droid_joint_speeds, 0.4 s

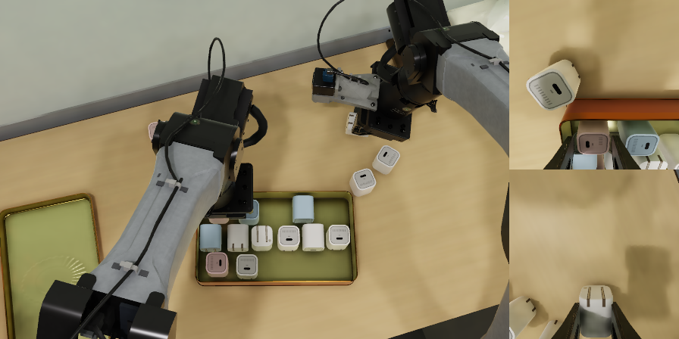R joints -5 116 80 -47 -18 -68, 403 -208 38, 14 31 -94, 90 -43 0, 29. L joints -31 117 87 -58 0 -15, 334 31 47, 2 -1 -100, -27 -96 1, 36. Camera 111 41 838, 31 -9 -95, -28 -96 0

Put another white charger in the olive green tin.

[0.11, -0.36, -0.15, -0.12, 0.07, 0.49, 0.80, 0.02, -0.10, 0.20, -0.19, -0.03, -0.14, 0.48]
